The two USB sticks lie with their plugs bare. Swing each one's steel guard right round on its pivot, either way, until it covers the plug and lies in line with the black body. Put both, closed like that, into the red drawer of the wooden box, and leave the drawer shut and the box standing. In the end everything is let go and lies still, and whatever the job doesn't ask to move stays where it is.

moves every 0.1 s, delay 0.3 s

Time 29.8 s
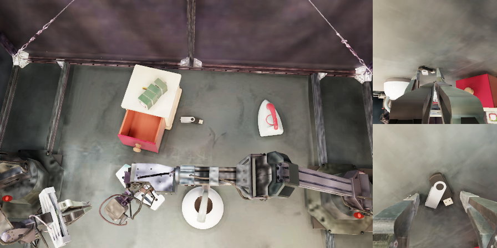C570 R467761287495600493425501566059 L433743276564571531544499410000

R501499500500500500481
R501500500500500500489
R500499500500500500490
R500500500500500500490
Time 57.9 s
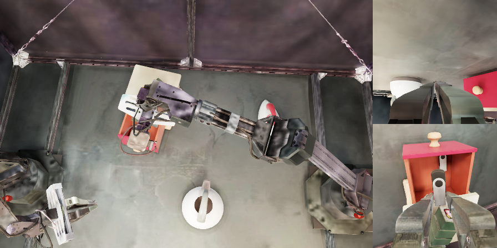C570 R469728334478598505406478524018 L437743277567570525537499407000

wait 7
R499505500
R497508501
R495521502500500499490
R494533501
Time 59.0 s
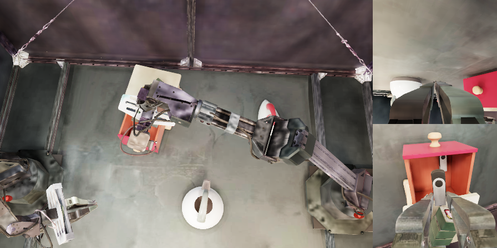C570 R469728334479598505406478524017 L437743277567570525537499407000

R493546501499501497490
R493551502499501496490
R493552502499500496490
R492549502499500497490
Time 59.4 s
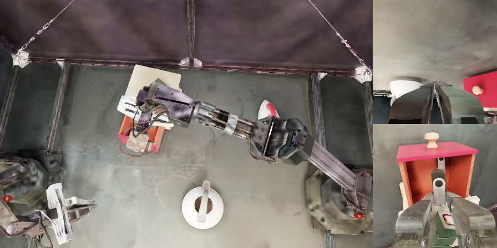C570 R467732335477597506406477524017 L437743277567570525537499407000

R493538502
R494530500
R496518501
R498513499
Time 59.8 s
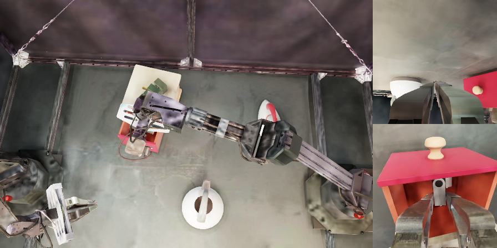C570 R465747335481598505405480525017 L437743277567570525537499407000

R499509499
R500509500
R500508499
R500509498
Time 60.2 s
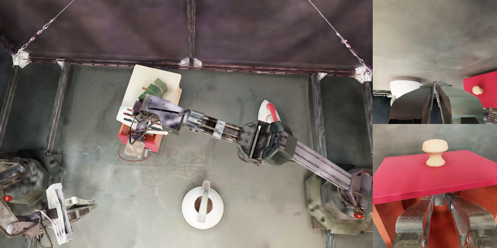C570 R464751336481598505405480525017 L437743277567570525537499407000

R500507499
R500504500
hold
hold
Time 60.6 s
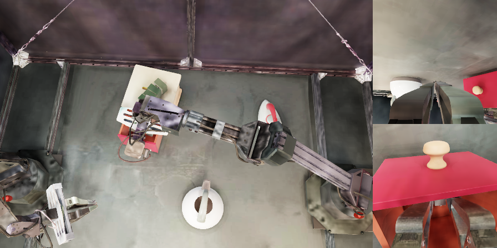C570 R464753335481598504405481525017 L437743277567570525537499407000

hold
R500500500500500500514
R500500501500501500506
hold
hold
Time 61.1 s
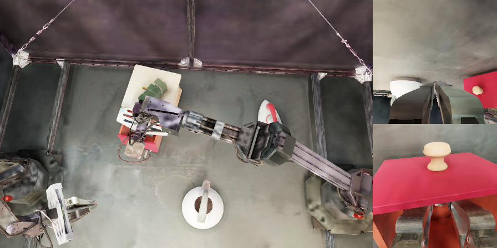C570 R464753335481598504405481524019 L437743277567570525537499407000

hold
hold
hold
R505477499
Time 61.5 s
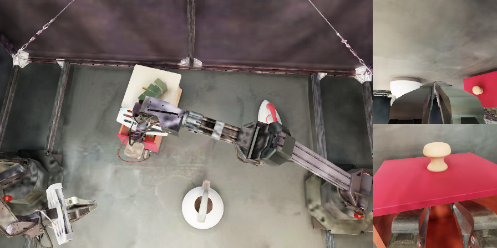C570 R464754335482598504405481525023 L437743277567570525537499407000

R509456498
R510437498501500502500
R509428499502500505500
R509428499502500506500
R511432498501500505500
R503461480504501504477
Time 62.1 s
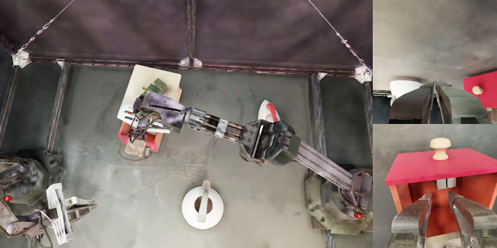C570 R467742334483598504405482525023 L437743277567570525537499407000

R493482463508502505477
R486500448510501505490
R484507438511499504500
R485508444511500504500
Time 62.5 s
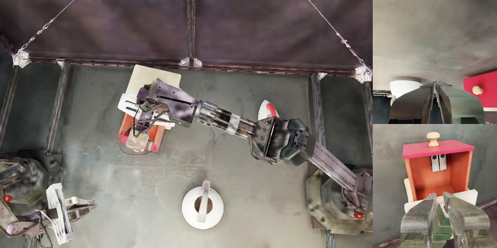C570 R469726332478597508407477527005 L437743277567570525537499407000

R486509451511501504500
R489524474507500503500
R491540492504500502500
R492554506
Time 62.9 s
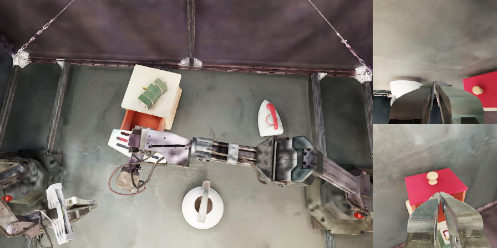C570 R463730312474595520408470526000 L437743277567570525537499407000

R493559510
R498540515
R503518519
R504504516
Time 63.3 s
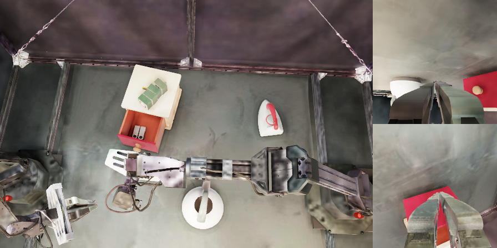C570 R458742307471593525409465524000 L437743277567570525537499407000

R504503511
R503503505
R503502502
R503502502
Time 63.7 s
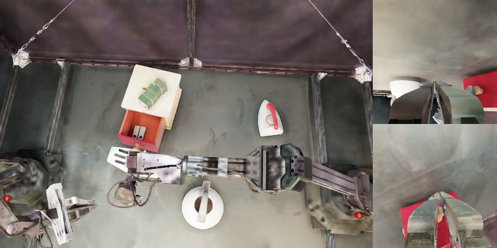C570 R458748311472593525409466525000 L437743277567570525537499407000

R503502502
R501499502
R500498502
R500497502
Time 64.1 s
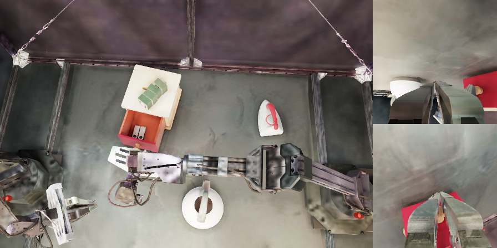C570 R458750311472593525409466525000 L437743277567570525537499407000

R500497502
R500498501
R499497501
R500498500
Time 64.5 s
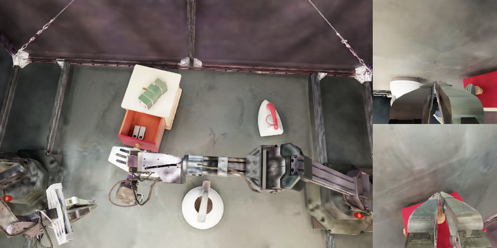C570 R459750311473593525409467524000 L437743277567570525537499407000

R500498500
R500498500
R500498500
hold
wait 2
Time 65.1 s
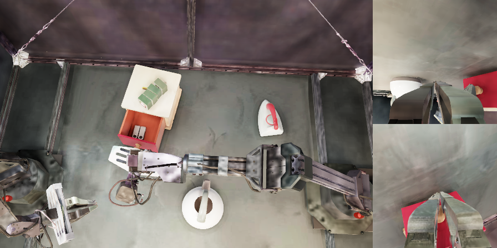C570 R459750312472593525409466524000 L437743277567570525537499407000

R503500513
R506500526
R509499536
R509499540
R510499541
R511501541
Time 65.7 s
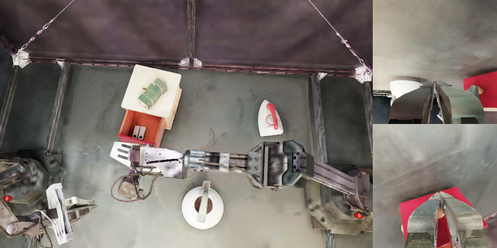C570 R460749316472593525409466523000 L437743277567570525537499407000

R510499541
R511500540
R507499528
R504500514
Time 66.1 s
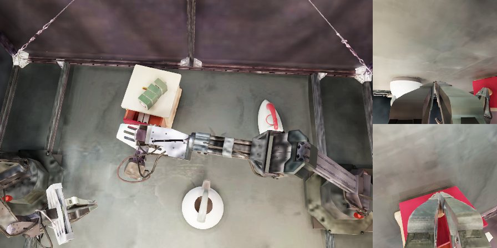C570 R463749329472593525409466523000 L437743277567570525537499407000

R501500503
hold
hold
R501488486500500500540 L500499500500500500540
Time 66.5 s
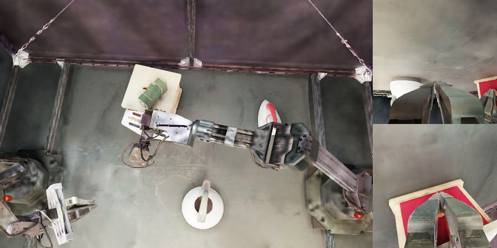C570 R466749337472593525409466524000 L437743277567570525537499407000

R501476471500500500540 L499500500500500500540
R506460468499499499539 L499500500500500500529
R509451468499498499519 L500500500500500500510
R508466480500499500506
R504486489
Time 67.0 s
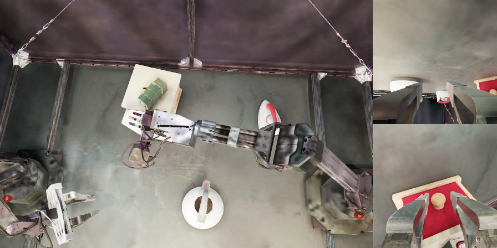C570 R467743334473593526409466525037 L437743277567570525537499407035

R501501495
R500505496
R500504496
R500504496
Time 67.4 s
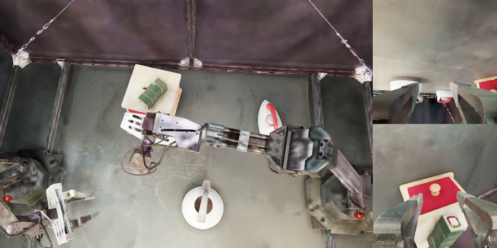C570 R469732329472593525409466524049 L437743277567570525537499407040

R500503496
R499503497
R499502498
hold
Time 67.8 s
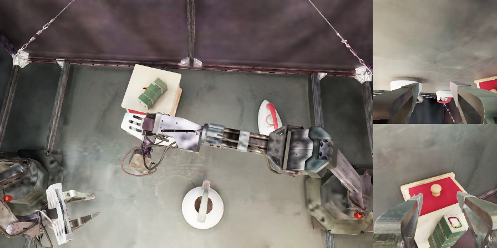C570 R469732328472593525409466524049 L437743277567570525537499407040

hold
hold
hold
hold
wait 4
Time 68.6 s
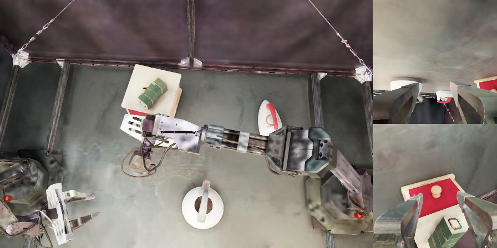C570 R469733327472593525409466524049 L437743277567570525537499407040

hold
hold
hold
hold
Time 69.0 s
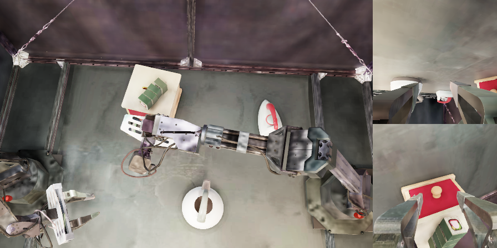C570 R469733328472593525409466524049 L437743277567570525537499407040

hold
hold
hold
hold
